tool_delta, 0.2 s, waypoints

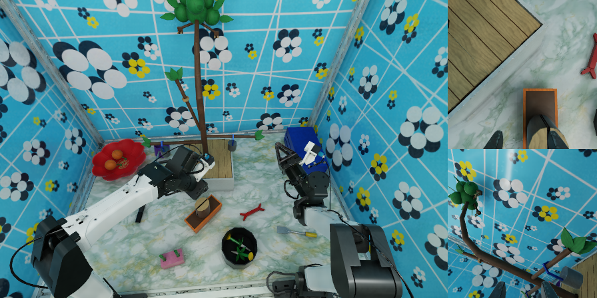R 187 550 477, -43 -24 87, 21 91 36, 29. L -85 659 387, 36 85 38, 73 0 -68, 36. Camera 839, -1 76 65, 100 1 0

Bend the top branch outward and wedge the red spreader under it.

R500500500500500500501 L512528519496492509499
